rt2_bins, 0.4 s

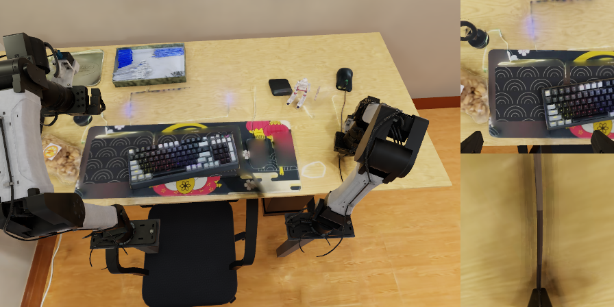R 243 -435 19, -3 2 -100, -31 -95 -1, 2. L 276 352 305, 43 0 -90, 0 -100 0, 95. Camera -165 -25 862, 46 -1 -89, -4 -100 -1

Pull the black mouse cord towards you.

0 107 129 129 128 128 130 254 128 128 128 128 128 128 0
